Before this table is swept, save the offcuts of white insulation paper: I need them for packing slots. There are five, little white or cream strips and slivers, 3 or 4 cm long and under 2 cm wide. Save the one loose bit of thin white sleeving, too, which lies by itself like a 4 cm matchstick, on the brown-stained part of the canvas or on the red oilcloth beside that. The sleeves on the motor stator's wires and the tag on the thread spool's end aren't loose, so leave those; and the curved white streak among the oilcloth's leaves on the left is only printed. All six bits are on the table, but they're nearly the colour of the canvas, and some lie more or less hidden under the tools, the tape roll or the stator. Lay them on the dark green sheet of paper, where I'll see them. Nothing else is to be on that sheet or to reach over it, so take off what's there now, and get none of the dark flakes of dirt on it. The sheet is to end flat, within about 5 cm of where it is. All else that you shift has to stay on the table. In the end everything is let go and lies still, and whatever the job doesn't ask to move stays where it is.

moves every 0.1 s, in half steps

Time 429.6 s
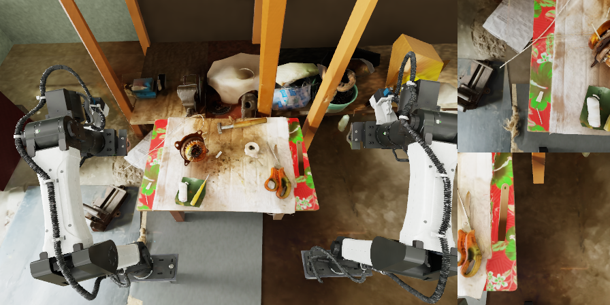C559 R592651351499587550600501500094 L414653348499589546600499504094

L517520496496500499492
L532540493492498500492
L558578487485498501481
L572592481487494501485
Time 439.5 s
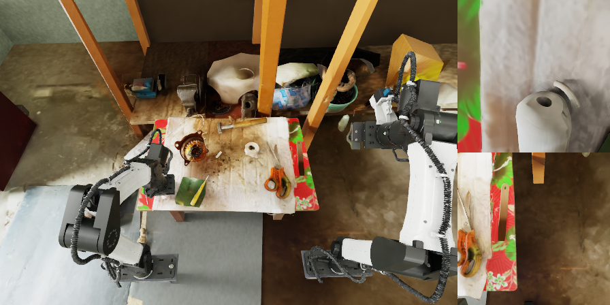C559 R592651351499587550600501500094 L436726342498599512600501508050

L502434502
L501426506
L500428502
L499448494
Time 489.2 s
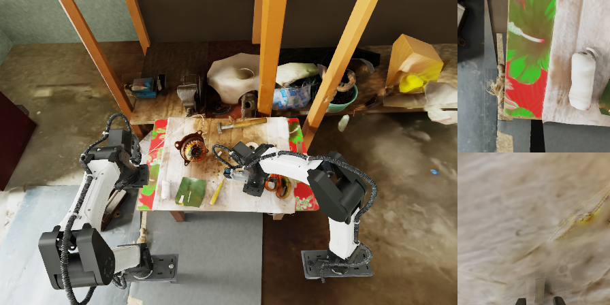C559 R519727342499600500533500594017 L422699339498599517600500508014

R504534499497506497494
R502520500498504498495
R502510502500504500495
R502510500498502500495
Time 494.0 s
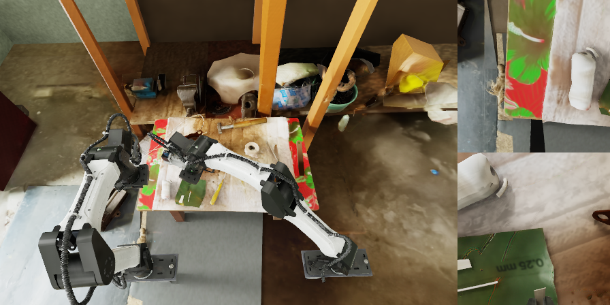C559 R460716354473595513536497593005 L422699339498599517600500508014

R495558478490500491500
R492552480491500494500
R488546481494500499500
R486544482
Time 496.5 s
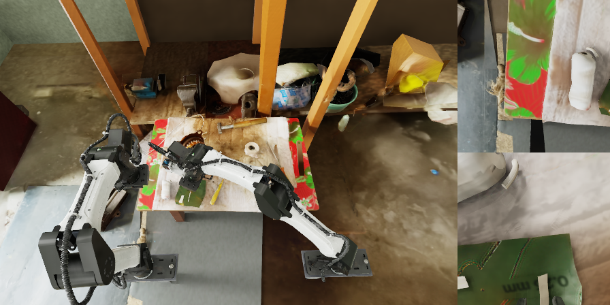C559 R460725350476597509536500593017 L422699339498599517600500508014

hold
hold
hold
R500472500
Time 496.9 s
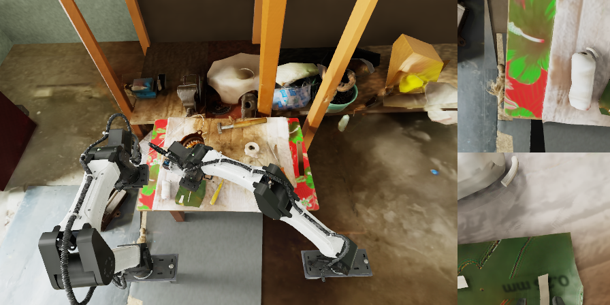C559 R460726350476597509536500593017 L422699339498599517600500508014

R498446500502498502500
R527412518502508502516
R558388534500516500516
R603406554495530493532
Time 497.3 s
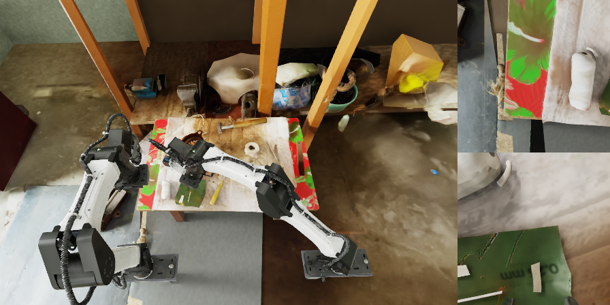C559 R463722352477597509539501592039 L422699339498599517600500508014

R630406577496540491525
R644412586496546491536
R650430581494546488525
R650456571493544486515
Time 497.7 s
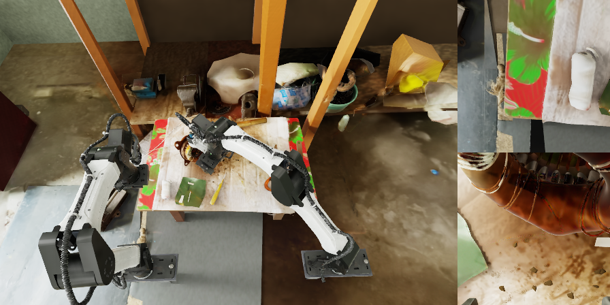C559 R483715367484598509559503581081 L422699339498599517600500508014

R647470564493544486500
R646476562493542486500
R643474567496542489500
R627464562498538489500
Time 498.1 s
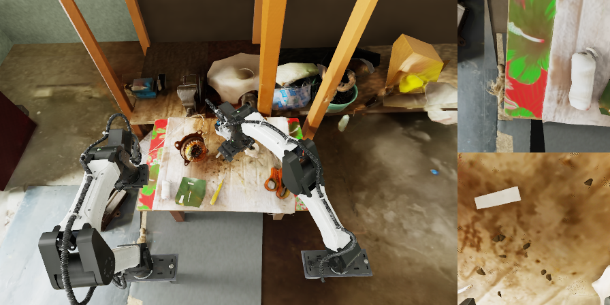C559 R504719379491599505576504565083 L422698339498599517600500508014

R615456553498534489500
R587454534500526490500
R564456525500518492500
R541470507500510492500
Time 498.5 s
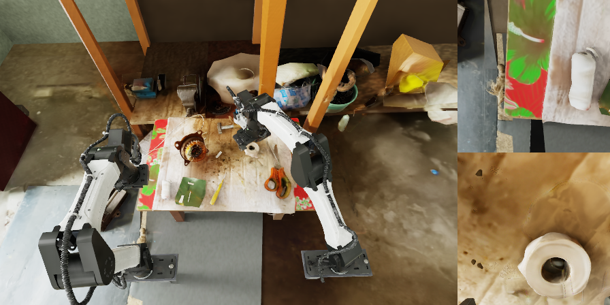C559 R517716387493600505585503553083 L422698339498599517600500508014

R527476498498506491500
R518484492498502491500
R516484493498502491500
R515484495500502492500
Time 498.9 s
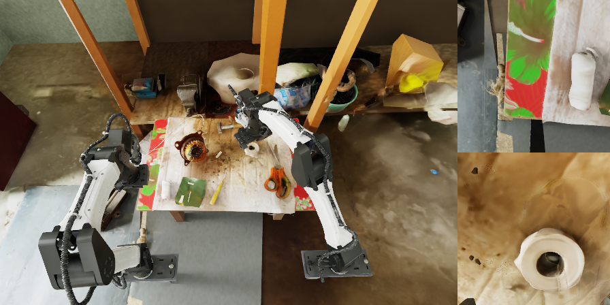C559 R518715387493600505585503552083 L422698339498599517600500508014

R515486495500502492500
R513492495499502494500
R509494496
R504494499
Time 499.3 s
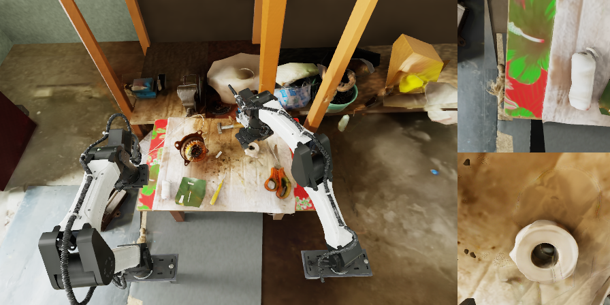C559 R519714386496600504586501552083 L422698339498599517600500508014

R502494500
R500494502
R500496502
R500496502
R498496502
R498496502
R498496502
R498496502
R498496502
hold
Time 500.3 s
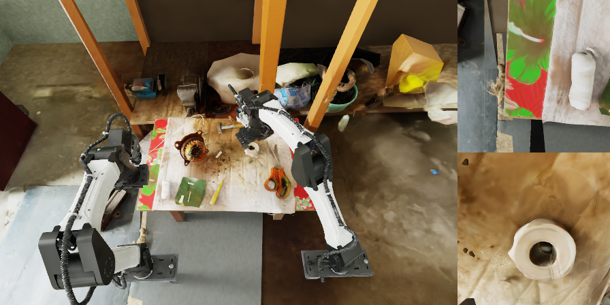C559 R520713387497600504586501552083 L422698339498599517600500508014

hold
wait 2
R500504500503500503500
R500508502505500503500
R499512504509500506500
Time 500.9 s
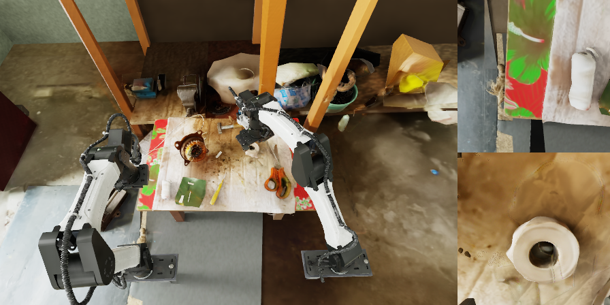C559 R520717385498600502586501552083 L422698339498599517600500508014

R495502511516500510500
R492490517522500513500
R488484524527500516500
R488486528527500516500
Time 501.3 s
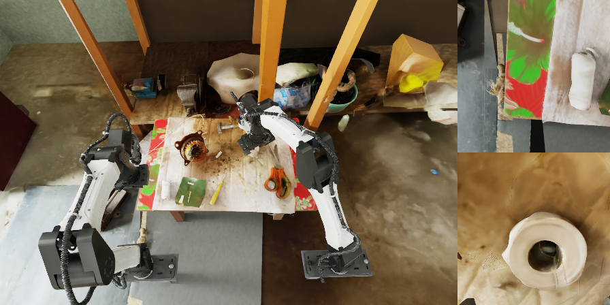C559 R521720384496600505586501552083 L422698339498599517600500508014

R488494528527500516500
R489498528527498516500
R490498526527500516500
R489498530525500516500
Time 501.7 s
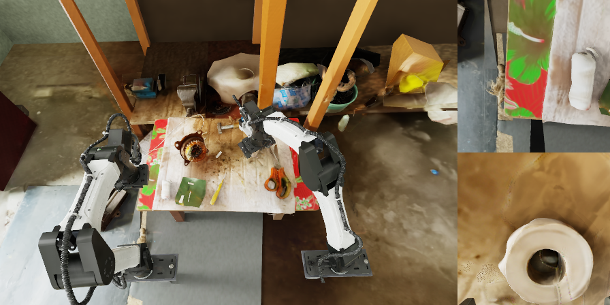C559 R521723384492599512586500552083 L422698339498599517600500508014

R489498532525500516500
R489504532522498513500
R491510529518498510500
R489508528514498509500
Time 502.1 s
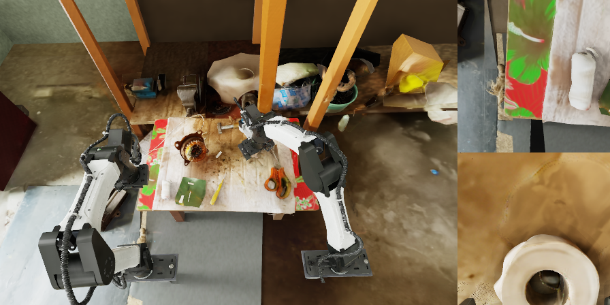C559 R520727385489598517586500552083 L422698339498599517600500508014

R492512525512500509500
R496512518509500506500
R499512512507500506500
R500510510505498503500
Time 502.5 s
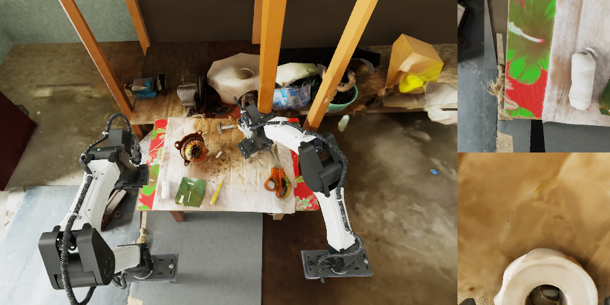C559 R519727387488597520586500552083 L422698339498599517600500508014

R500510508505498503500
R500508508
R502508509
R501504506
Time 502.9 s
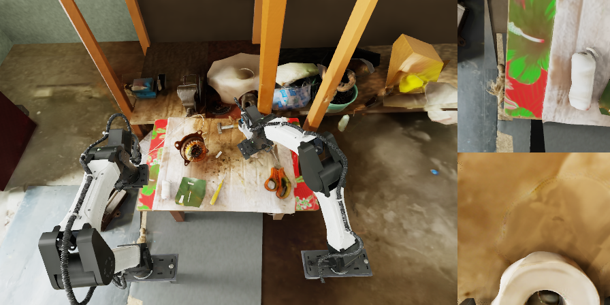C559 R520728387487597521586500551083 L422698339498599517600500508014

R501500506
R499498504
R498498502
hold
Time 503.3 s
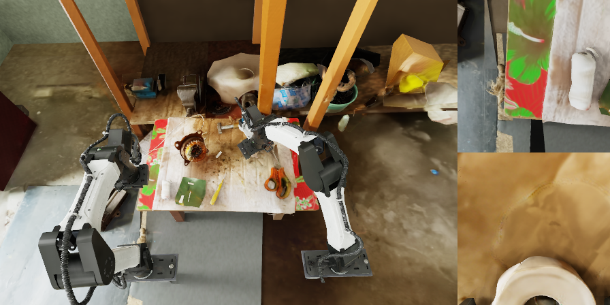C559 R520728388486597522585500552084 L422698339498599517600500508014

hold
hold
R500498498500500500495
R500498498500500500495
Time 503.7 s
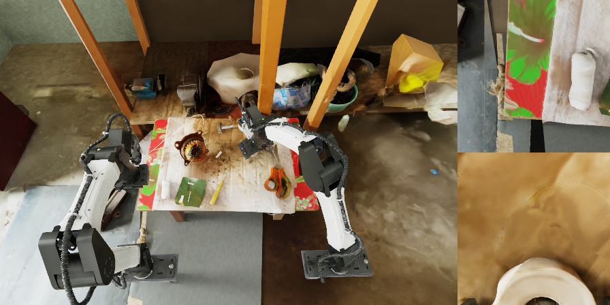C559 R520728388486597522585500552081 L422698339498599517600500508014

R500498498498500500490
R500498498498500500490
R500498498498500500490
R500498498498500500490
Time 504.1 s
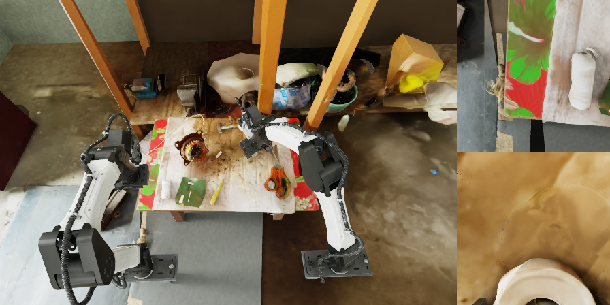C559 R519728388486596522585500552066 L422698339498599517600500508014

R500498498498500500490
R500498498498500500490
R500498498498500500490
R500498498498500500490
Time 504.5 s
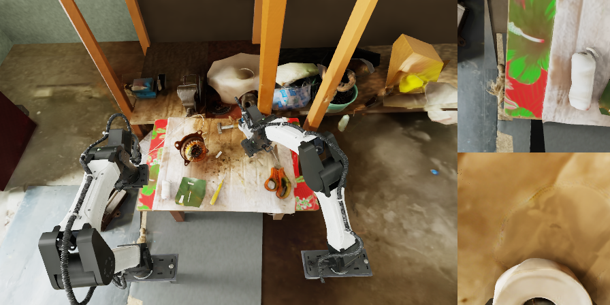C559 R519728388486596522585500552053 L422698339498599517600500508014

R500498500500500500490
R500498502500500500495
R500498502500500500495
R500486502500500500495
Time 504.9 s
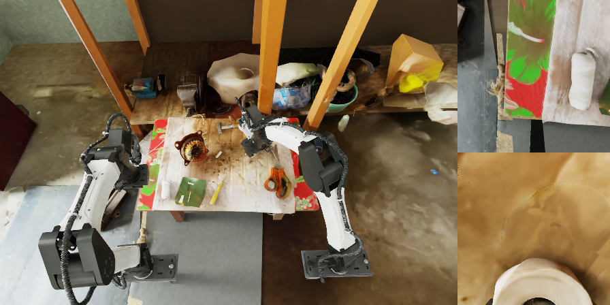C559 R520728388486597522585500552053 L422698339498599517600500508014

R500476502500500500505
R499462504
R500450502
R500450500
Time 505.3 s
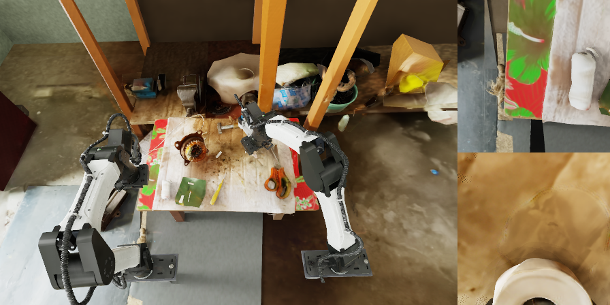C559 R519725389487597521585501552053 L422698339498599517600500508014

R502452500
R502462500
R500468500
R500474502
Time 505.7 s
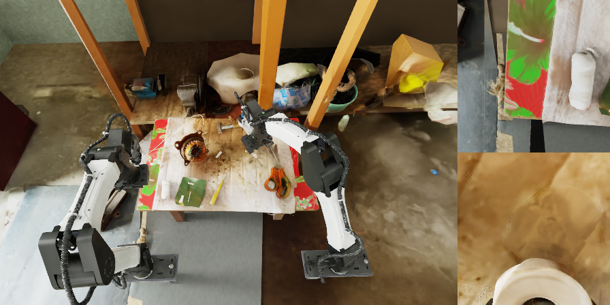C559 R520722388487597520585501552053 L422698339498599517600500508014

R499476504505500503500
R499476506505500503500
R499474506507500504500
R499478506505500503500
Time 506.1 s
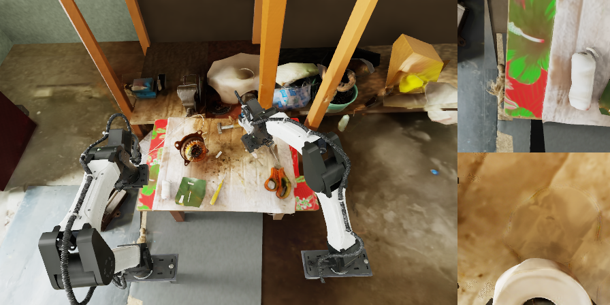C559 R520720388486597521585501552053 L422698339498599517600500508014

R499488504
hold
R500508498
R501508496
R501508496
R501508496
R501508496
R501508496
R501508496
R501508496
R500508498
R503508521
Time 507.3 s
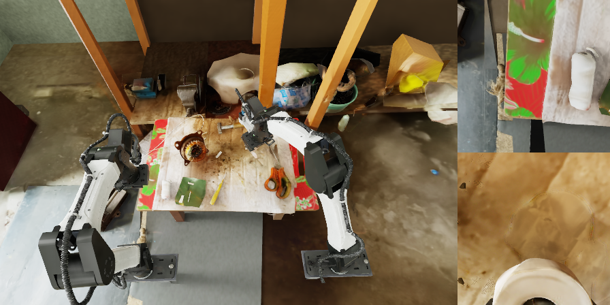C559 R520718389486596522585500552053 L422698339498599517600500508014

R504508546
R503508577
R506518590
R509544561493500496500
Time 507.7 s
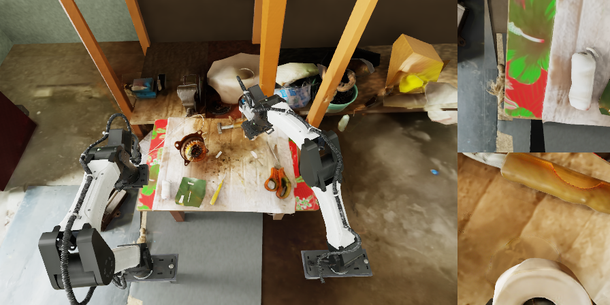C559 R520715402485595527586499551053 L422698339498599517600500508014

R507562532489498495500
R503566505487498495500
R497562497490498498500
R494554499494498499500
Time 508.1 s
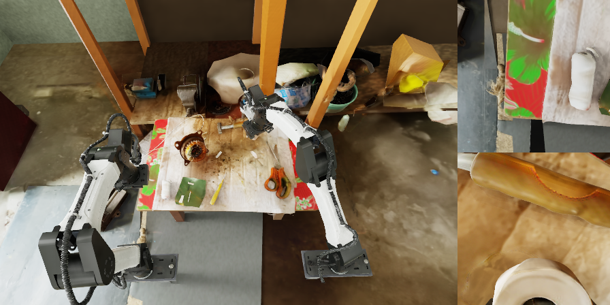C559 R521721404487596524586499551053 L422698339498599517600500508014

R494550501
R493554503
R491556504
R490550506
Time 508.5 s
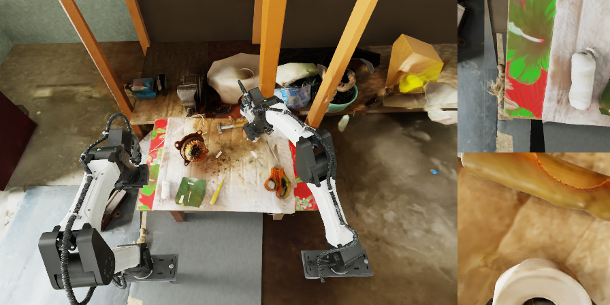C559 R522723403488597522586499551053 L422698339498599517600500508014

R490542508
R490538508500498502526
R490538506498498502526
R491538504498498502515
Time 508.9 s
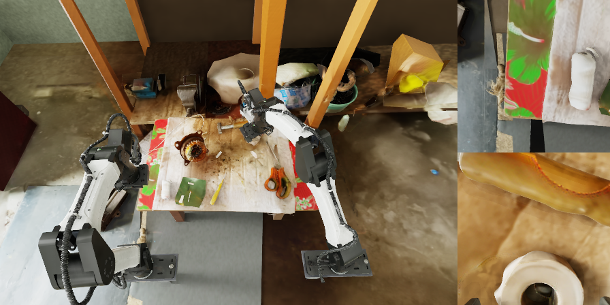C559 R521725404487597523586499551077 L422698339498599517600500508014

R493534503
R493520503
R495506503
R496486501
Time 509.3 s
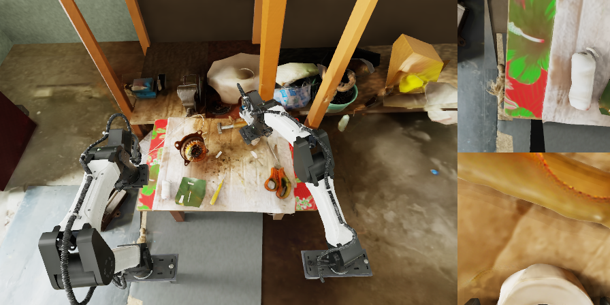C559 R521728404487597522586500552078 L422698339498599517600500508014

R498472500
R498456500
R500440500
R501442494
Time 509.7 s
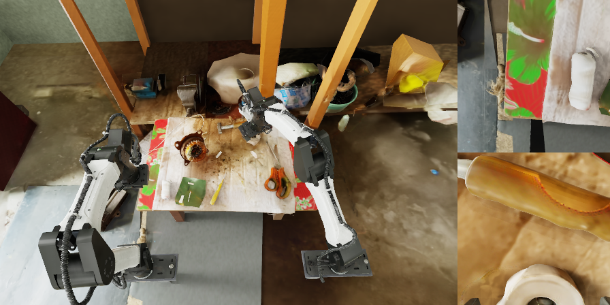C559 R520723406485596525586500552078 L422698339498599517600500508014

R505452489
R508472481493500496500
R510484482491500496500
R510494482491500496500
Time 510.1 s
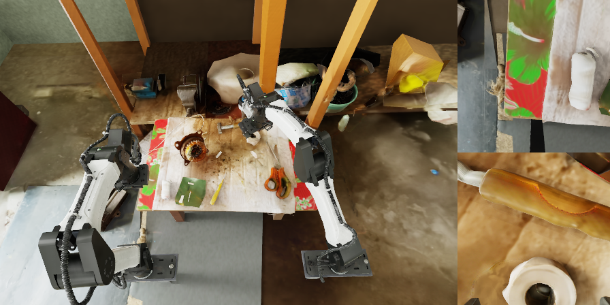C559 R520719406485596524585500552078 L422698339498599517600500508014

R507492485495500497500
R505492487
R505492489
R507492489
R506492493
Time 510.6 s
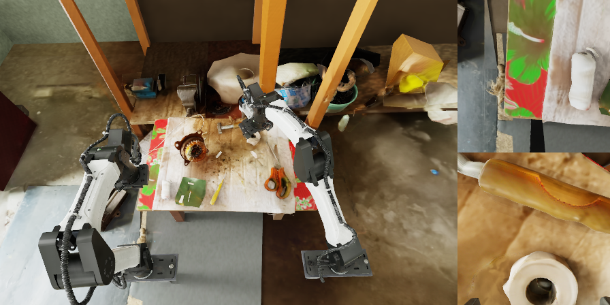C559 R520719405486597522585500552078 L422698339498599517600500508014

R502490498
R500490500
R500488502
R499488504
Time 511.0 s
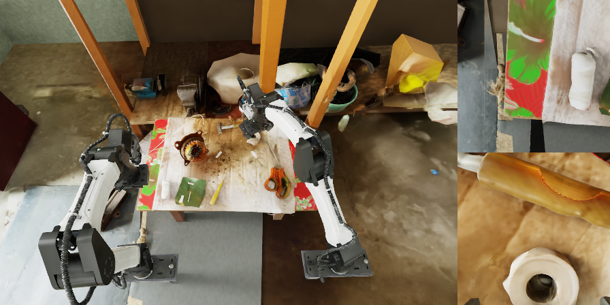C559 R521720404487597521585500552078 L422698339498599517600500508014

R499488504
R499488504
R499490504
R499490504
R499490504
R502472472491502496495
R504454439482502490495
R507456405471504483490
R508474377460504477490
